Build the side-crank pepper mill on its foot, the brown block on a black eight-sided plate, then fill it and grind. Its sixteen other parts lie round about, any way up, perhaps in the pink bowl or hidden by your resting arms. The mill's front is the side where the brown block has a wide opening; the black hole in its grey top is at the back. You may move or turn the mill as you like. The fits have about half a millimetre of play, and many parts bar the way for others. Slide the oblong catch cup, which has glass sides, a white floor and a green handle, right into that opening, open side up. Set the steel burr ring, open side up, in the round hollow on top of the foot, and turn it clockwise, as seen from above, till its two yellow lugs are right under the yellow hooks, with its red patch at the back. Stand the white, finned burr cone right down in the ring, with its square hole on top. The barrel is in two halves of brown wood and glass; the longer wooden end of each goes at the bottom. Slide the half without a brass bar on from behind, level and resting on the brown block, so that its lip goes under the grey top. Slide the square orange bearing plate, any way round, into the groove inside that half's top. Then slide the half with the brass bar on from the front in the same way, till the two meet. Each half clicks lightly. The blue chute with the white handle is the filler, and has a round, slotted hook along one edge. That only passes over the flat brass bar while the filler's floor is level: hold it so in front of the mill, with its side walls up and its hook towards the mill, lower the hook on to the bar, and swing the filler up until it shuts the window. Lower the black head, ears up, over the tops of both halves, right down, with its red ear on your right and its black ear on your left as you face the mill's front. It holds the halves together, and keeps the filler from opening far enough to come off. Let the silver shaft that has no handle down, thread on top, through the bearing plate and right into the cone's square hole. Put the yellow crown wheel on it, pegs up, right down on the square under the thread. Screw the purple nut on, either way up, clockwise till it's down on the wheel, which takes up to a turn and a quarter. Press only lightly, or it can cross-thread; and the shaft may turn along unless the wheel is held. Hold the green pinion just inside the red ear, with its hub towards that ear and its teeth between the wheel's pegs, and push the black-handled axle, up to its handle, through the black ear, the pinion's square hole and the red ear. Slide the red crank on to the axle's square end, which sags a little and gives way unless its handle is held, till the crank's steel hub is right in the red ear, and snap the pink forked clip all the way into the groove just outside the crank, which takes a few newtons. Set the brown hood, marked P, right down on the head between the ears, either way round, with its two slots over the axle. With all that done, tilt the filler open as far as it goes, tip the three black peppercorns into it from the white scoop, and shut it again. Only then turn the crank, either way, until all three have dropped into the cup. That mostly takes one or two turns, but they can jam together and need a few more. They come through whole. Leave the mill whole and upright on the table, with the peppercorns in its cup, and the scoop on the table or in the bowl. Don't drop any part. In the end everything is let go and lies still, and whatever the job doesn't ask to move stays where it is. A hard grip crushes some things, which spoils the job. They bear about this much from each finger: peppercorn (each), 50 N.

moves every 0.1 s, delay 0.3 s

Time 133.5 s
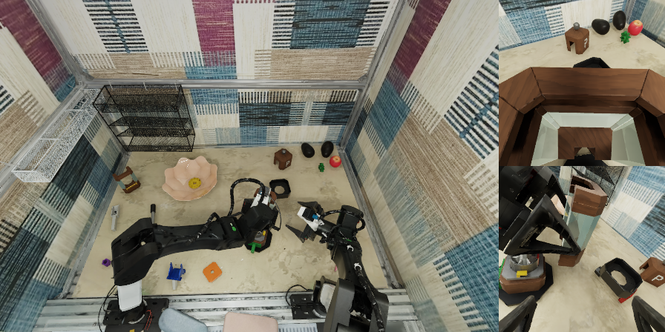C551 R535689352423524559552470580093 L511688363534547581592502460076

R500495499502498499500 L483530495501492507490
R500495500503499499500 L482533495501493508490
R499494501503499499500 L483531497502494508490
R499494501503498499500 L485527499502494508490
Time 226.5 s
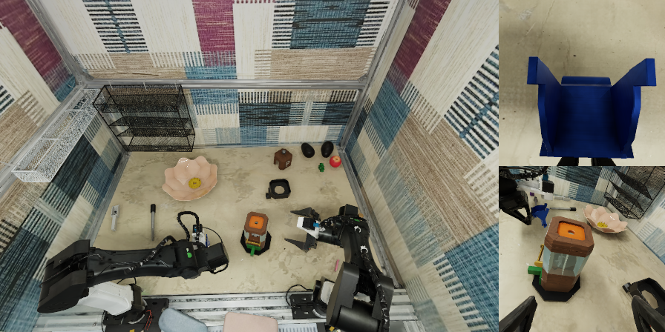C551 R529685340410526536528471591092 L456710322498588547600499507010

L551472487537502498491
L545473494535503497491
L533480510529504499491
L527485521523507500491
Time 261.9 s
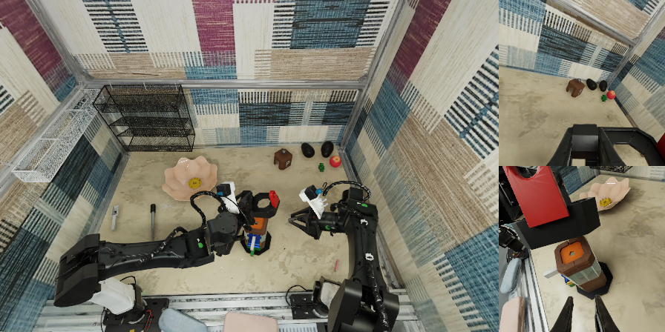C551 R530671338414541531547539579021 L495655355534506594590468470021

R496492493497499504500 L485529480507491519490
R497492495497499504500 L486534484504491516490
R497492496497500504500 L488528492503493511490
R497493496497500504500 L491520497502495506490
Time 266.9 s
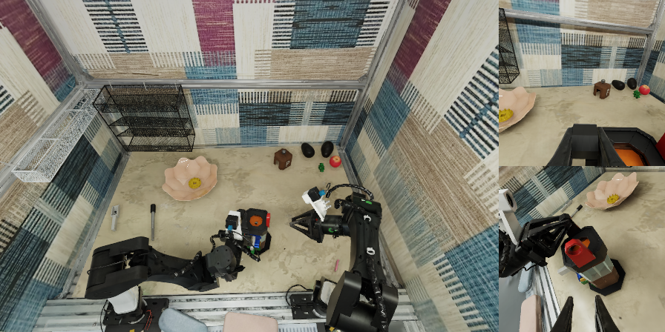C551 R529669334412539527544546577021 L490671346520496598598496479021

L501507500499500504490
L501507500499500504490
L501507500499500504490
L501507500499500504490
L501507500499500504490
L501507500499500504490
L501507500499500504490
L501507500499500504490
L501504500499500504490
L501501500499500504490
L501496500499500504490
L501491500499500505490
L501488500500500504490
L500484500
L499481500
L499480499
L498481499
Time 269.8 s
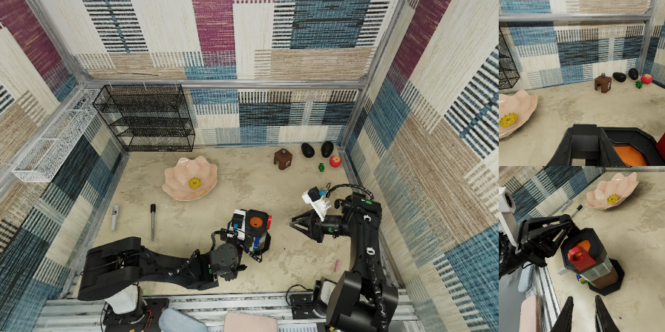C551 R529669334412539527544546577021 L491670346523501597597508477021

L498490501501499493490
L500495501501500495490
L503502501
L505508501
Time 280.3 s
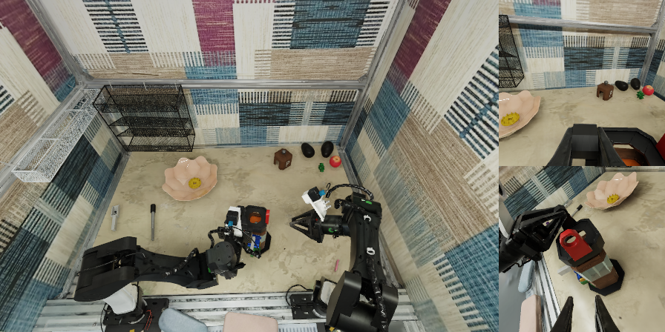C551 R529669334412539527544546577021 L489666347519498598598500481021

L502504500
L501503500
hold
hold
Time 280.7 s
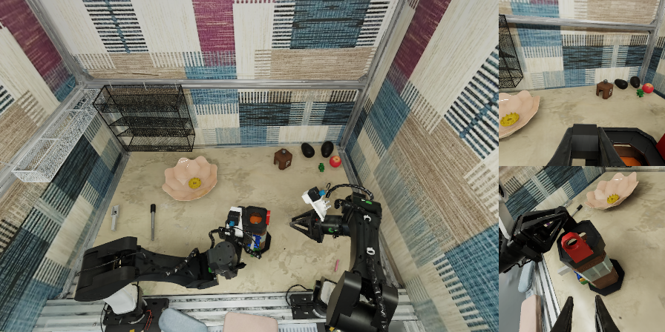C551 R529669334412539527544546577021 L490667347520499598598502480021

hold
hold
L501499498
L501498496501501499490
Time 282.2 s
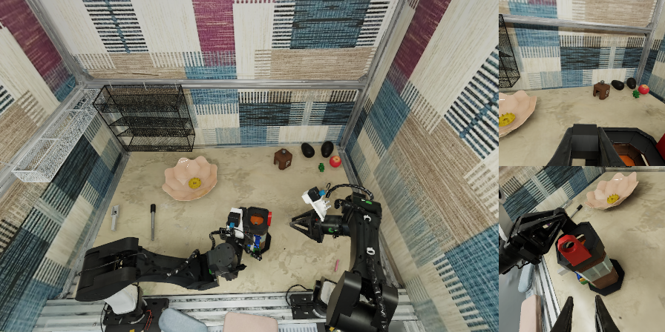C551 R529669334412539527544546577021 L491666346521497598598499479021

L499502500
hold
hold
hold
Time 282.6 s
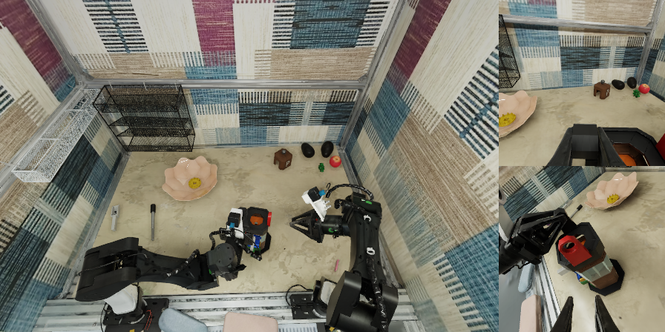C551 R529669334412539527544546577021 L491667346521498598598501479021

hold
L499499502
L498497504
L498499504
L497500503
L498500502
L498500502
L499498503
L499498502
L499497502
L499497502
L500498502
L500498502
L500498501
L500498500
L500498500
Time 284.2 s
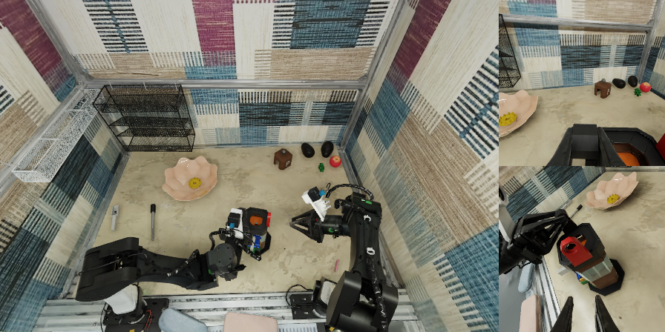C551 R529669334412539527544546577021 L490667346521498598598501479021

L500498500
L500498500
L499498500
L499498500
L499498500
L499499500
L499501500
L500504500
L500506500
L500509499
L501511498
L502513498
L502515498
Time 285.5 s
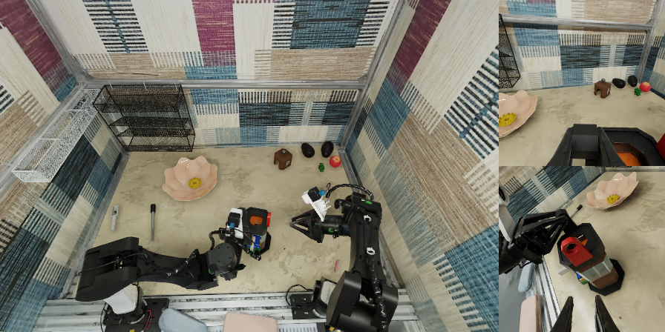C551 R529669334412539527544546577021 L490668346521498598598501479021

L502515499
L501514499
L500512501
L499512503
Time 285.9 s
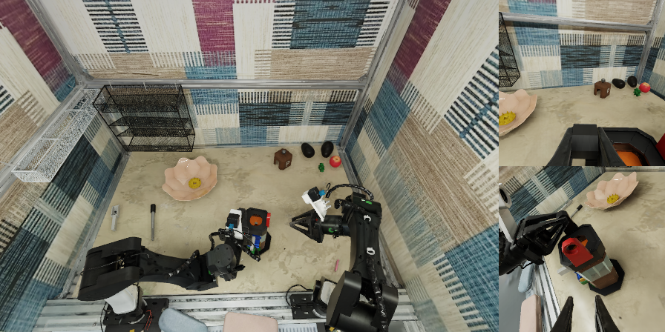C551 R529669334412539527544546577021 L490669346521497598598500479021

L500512502
L502512499
L503513498
L502514498
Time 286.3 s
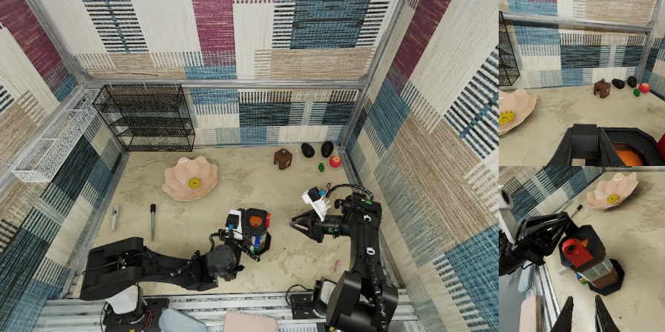C551 R529669334412539527544546577021 L490669346521497598598499479021

L501513499
L501513500
L501512500
L501512500
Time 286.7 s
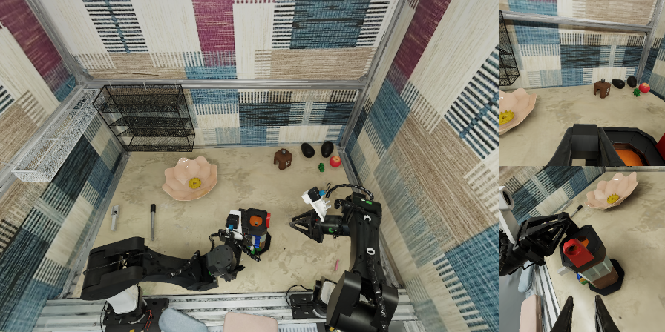C551 R529669334412539527544546577021 L490670346521497598598499479021

L501512500
L500510500
L500506500
L499503500
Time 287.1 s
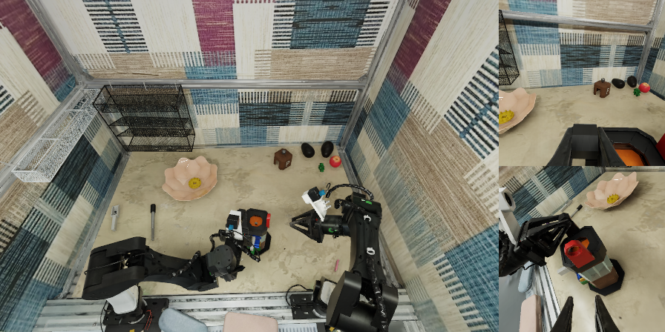C551 R529669334412539527544546577021 L490671346521497598598499479021

L500502500
L500502499
hold
hold
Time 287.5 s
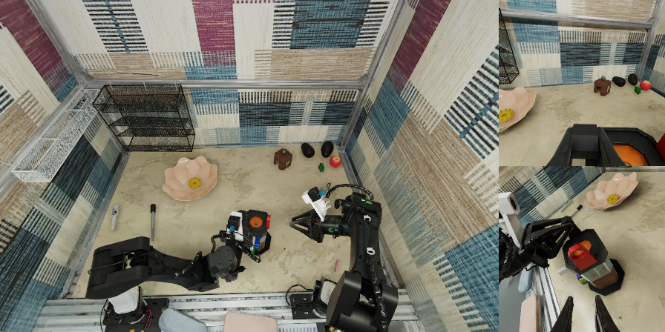C551 R529669334412539527544546577021 L490672346521497598598500479021

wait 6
L500501500
L500500500500500500490
hold
hold
L500500500500500500515
L500500500500500500515
L500499500500500500511
L500498500
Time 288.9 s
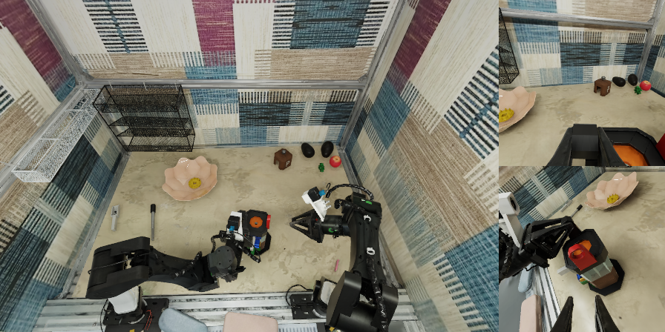C551 R529669334412539527544546577021 L490672346521497598598500479022

L500497500
L500497500
L500497499
L500497496
L498497491
L497498486
L494497481
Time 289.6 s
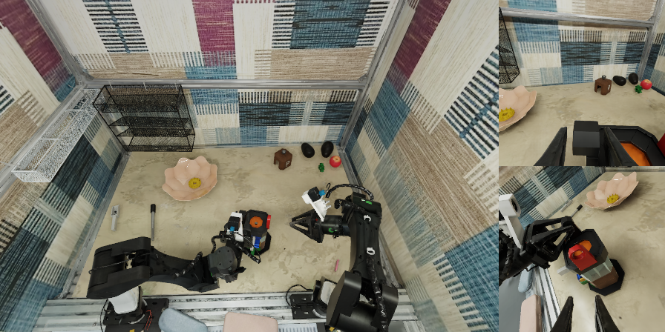C551 R529669334412539527544546577021 L490673346521498598598500479034

L492494477
L491491480501498496500
L491488485501498496500
L492488493501497496500
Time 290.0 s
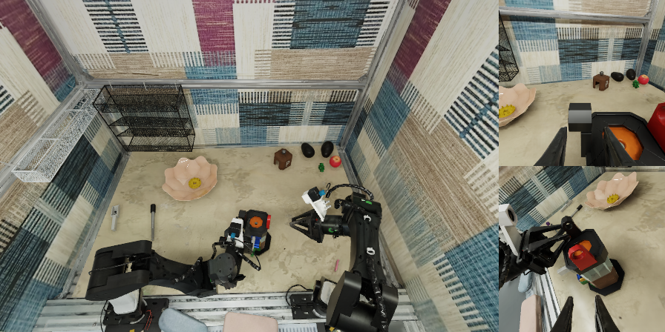C551 R529669334412539527544546577021 L490675341523499597597503477034

L493489498501498496500
L495490500501498496500
L496491500500499497500
L496491500
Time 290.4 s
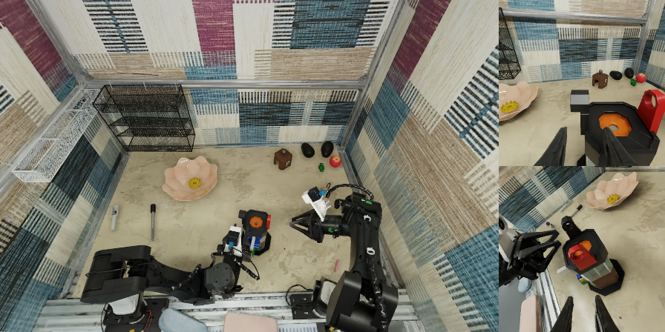C551 R529669334412539527544546577021 L489675336522498598598502478034

L497491500
L498493500
L499497500
hold
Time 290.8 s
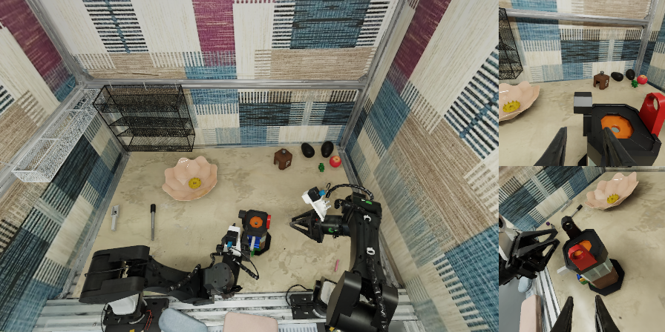C551 R529669334412539527544546577021 L488674336521498598598501479034

hold
hold
hold
hold
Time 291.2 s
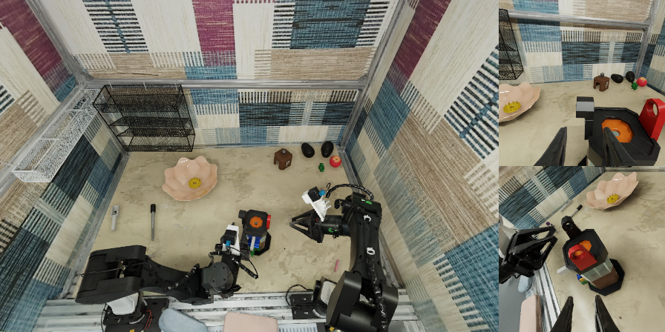C551 R529669334412539527544546577021 L488673336521498598598500479034

L500499500499499499495
L501499500498499498495
L499497500496497497493
L499495499494495496495
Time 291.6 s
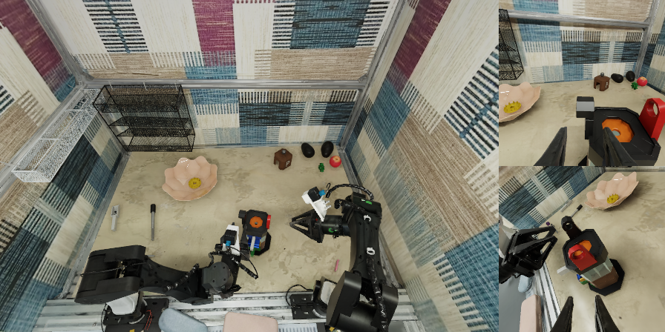C551 R529669334412539527544546577021 L488673336521498598598500479034

L496491499493493495500
L492491498493492496500
L484491498494490497500
L478491498495489499500
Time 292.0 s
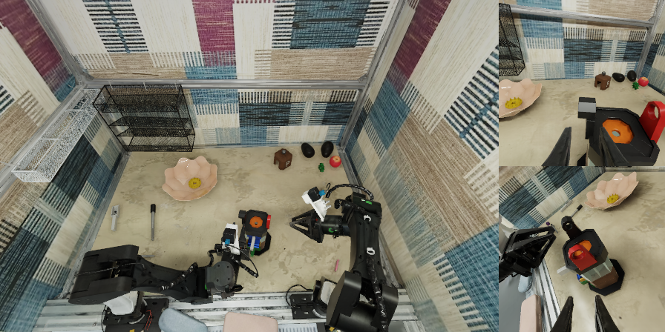C551 R529669334412539527544546577021 L488671336519501598598496482026

L469499510493488499500
L463506522491488499500
L457522534487487499500
L454534542484488498500
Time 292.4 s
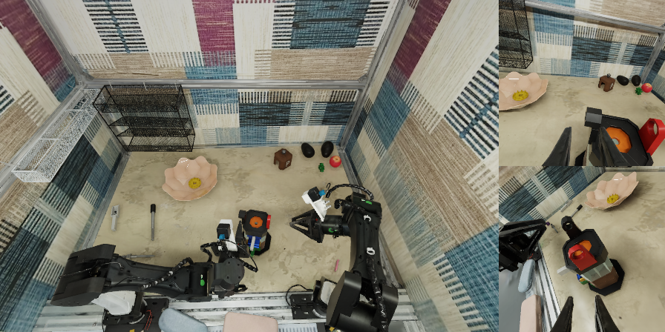C551 R529669334412539527544546577021 L484665335511507599599487490026

L454541538481488496500
L453543533479489494500
L450545525477487492500
L447545519476486490500
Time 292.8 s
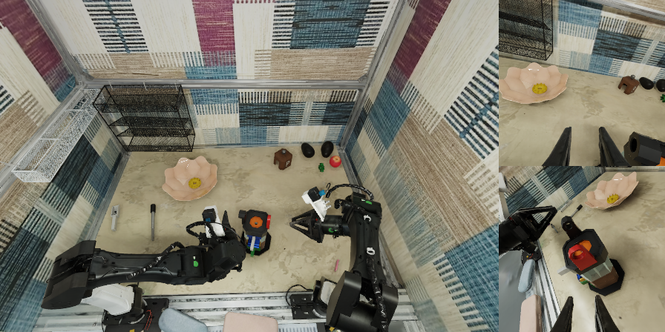C551 R529669334412539527544546577021 L471670346497517598598484506026

L443547510475483489500
L440547503475481488500
L438547493474477487500
L437546486474475487500
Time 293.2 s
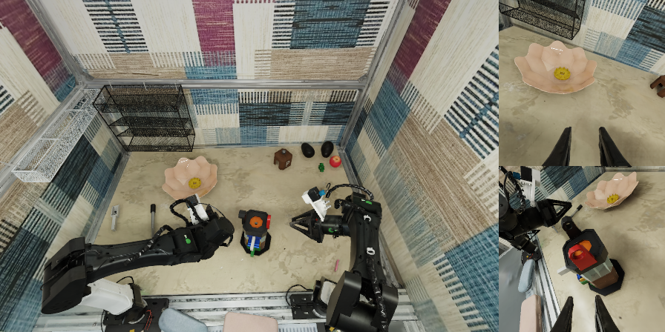C551 R529669334412539527544546577021 L455680356484538591594477526026

L438543477474472486500
L438541470474470486500
L441537460474466485500
L442535452473463484500
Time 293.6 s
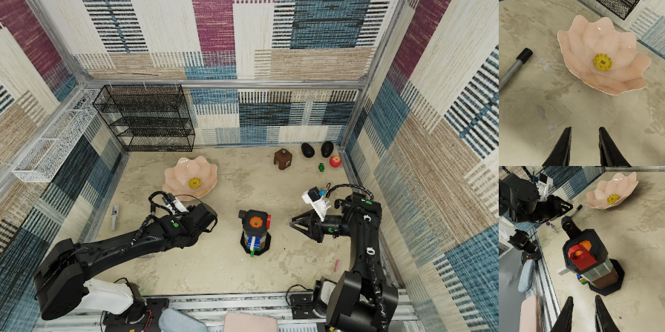C551 R529669334412539527544546577021 L433693356469563571577473557026

L449530445474462485500
L455526441475461486500
L464521439476463487500
L470517439477464488500
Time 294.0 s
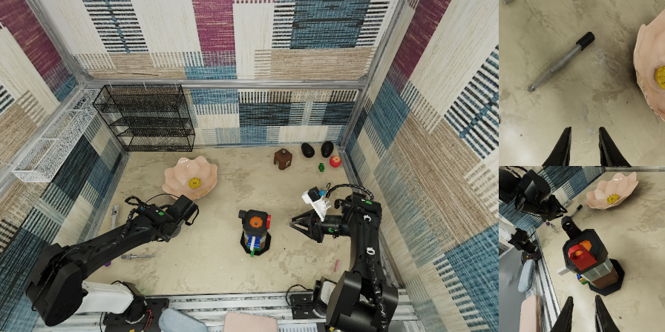C551 R529669334412539527544546577021 L416701347460582542545477586026

L476518447481471491500
L482520456484478494500
L488519469488487497500
L492516479491493499500
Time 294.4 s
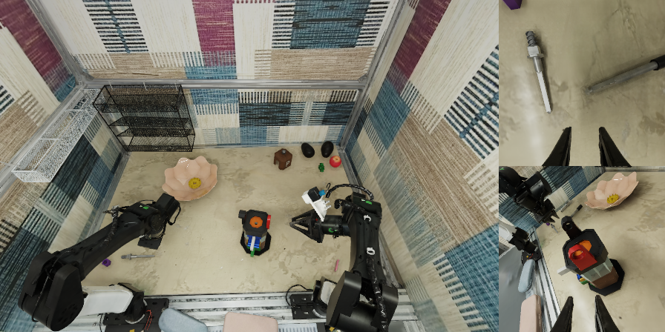C551 R529669334412539527544546577021 L407705335462591516512487598026

L495511486493497500500
L496508490494498500500
L497505492495499500500
L496505492495499501500
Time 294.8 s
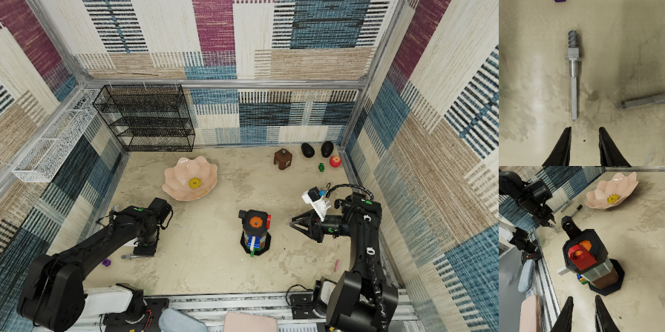C551 R529669334412539527544546577021 L404709328465593504498495600026

L496505491495499501500
L496504491495499501500
L497504492495500501500
L498503493496500501500
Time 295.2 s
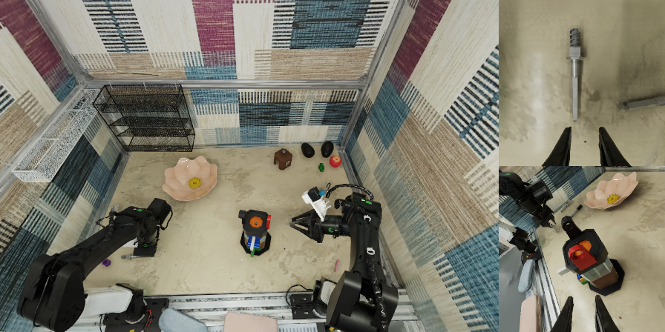C551 R529669334412539527544546577021 L404709328465594504497495600026

L498502494496500501500
L498501495497500501500
L499500497
hold
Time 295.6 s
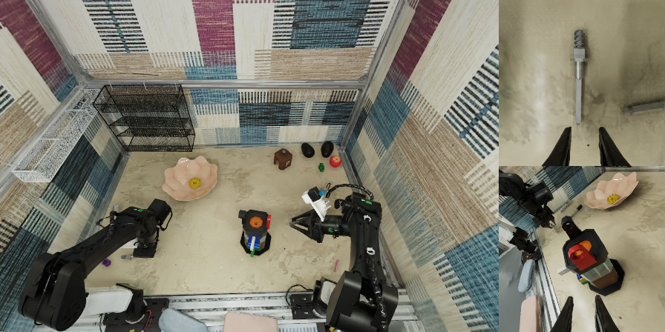C551 R529669334412539527544546577021 L403710327465594501497497600026

hold
hold
hold
hold
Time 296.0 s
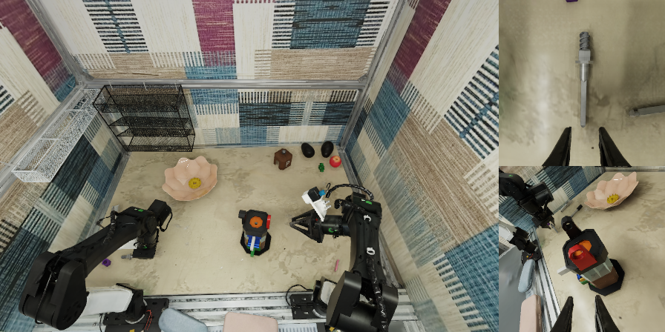C551 R529669334412539527544546577021 L403710326464593499496500600026

L499503501
L498507501
L495515500
L494521501
L494523504
L495521508503502499500
L496517510504502499500
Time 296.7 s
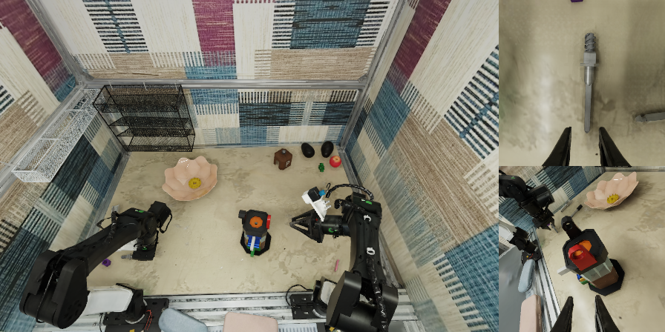C551 R529669334412539527544546577021 L402713324464593497495502600026

L497513511504502499500
L499508510504502499500
L500504509504502500500
L500502507503502500500
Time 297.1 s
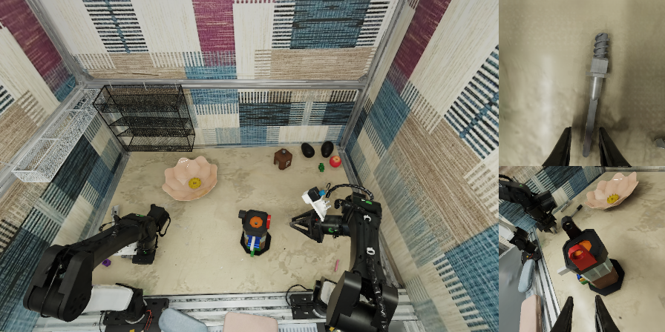C551 R529669334412539527544546577021 L399720323464593495495503600026

L500501505503501500500
L500501505
L500501504
L500501504
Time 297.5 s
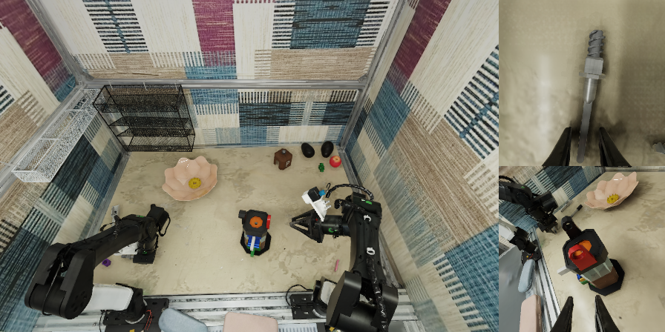C551 R529669334412539527544546577021 L399721324464593497495502600026

L500501504
L500501504
L500501504
L500501503
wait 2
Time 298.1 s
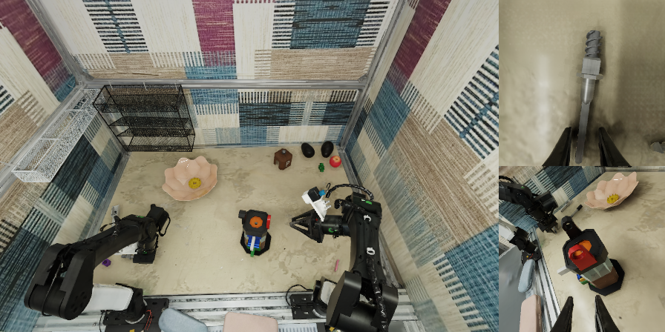C551 R529669334412539527544546577021 L399721325464593498496501600025

hold
L501501501500500500475
L501501501500500500475
L501501501500500499491
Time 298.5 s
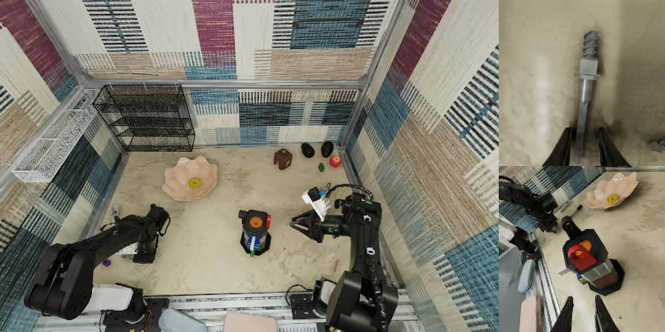C551 R529669334412539527544546577021 L399721325464593498496500600025

L501501501500500499495
L501501501500500499495
L501501501500500499495
L501494500
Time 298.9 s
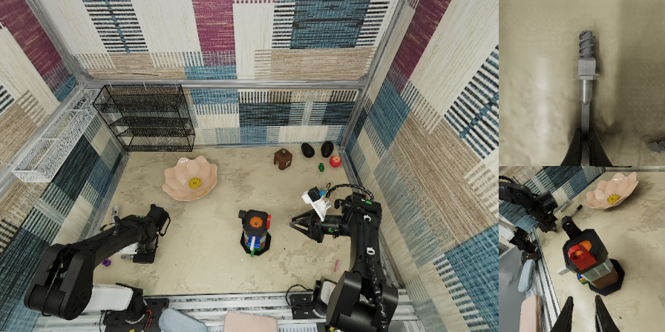C551 R529669334412539527544546577021 L399721325464593499497500600006

L501486500
L501476501
L501467500
L500470498
L498479492
L497488488495499501495
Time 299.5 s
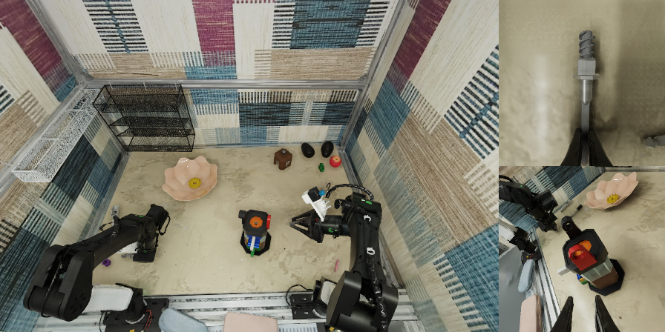C551 R529669334412539527544546577021 L400719327465594500497499600006

L497491490496499501495
L498491492497500501495
L498491493
L498491494
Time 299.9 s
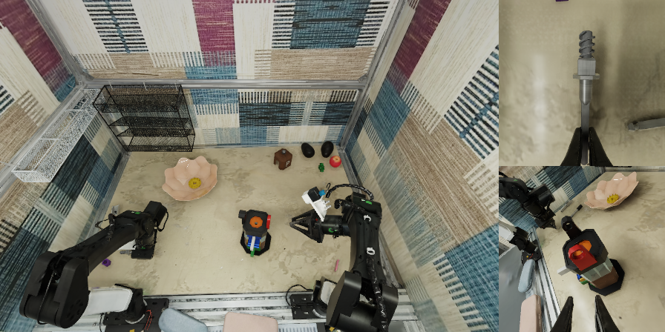C551 R529669334412539527544546577021 L400715327465594501497498600006

L499493496
L499496497
L499499498
hold
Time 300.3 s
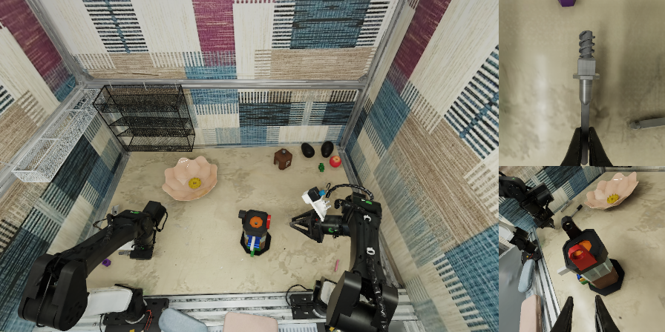C551 R529669334412539527544546577021 L400712326465594500497499600006

hold
hold
hold
R497498501 L504500506503504499495
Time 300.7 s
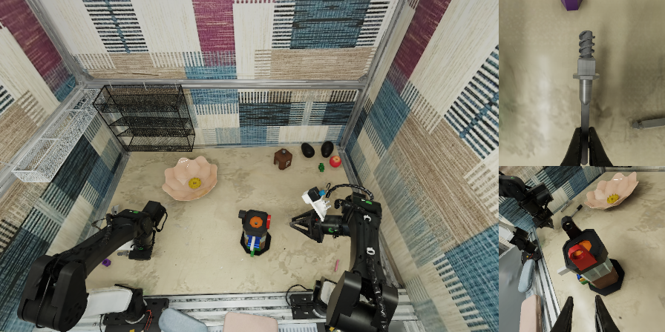C551 R529669334412539527544546577021 L399712325465594499497500600006

R494496502499500499500 L509500512505508498495
R488488506498502497509 L521497525512520496495
R482481509498503495509 L531495537517530494495
R478475520494506491505 L542490545522538493495
R478472532490509488500 L547488546524542493495
R473475549484513482500 L552485542525543494495
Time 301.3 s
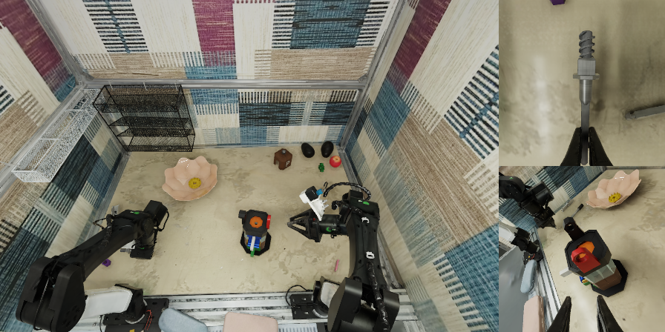C551 R526668334412541526544547576027 L402711329467594507507495600006

R469480560480517477500 L554480540526542495495
R464484562483521476500 L558472537528542496495
R462488560487525477500 L561465536531543497495
R458487551494527480500 L564456530534543498495
